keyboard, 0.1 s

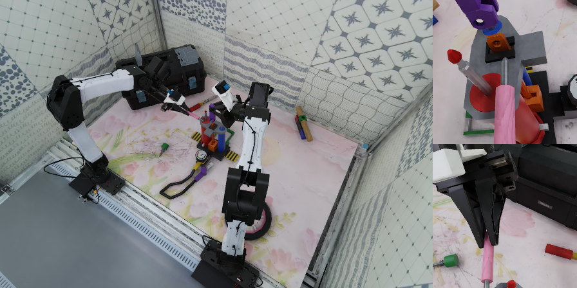R -10 679 593, -77 38 51, 55 0 83, 12. L -115 758 645, 79 52 -32, -53 32 -79, 11. Camera 964, 0 84 55, 100 0 0

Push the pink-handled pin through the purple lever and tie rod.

R> x12 L> x11
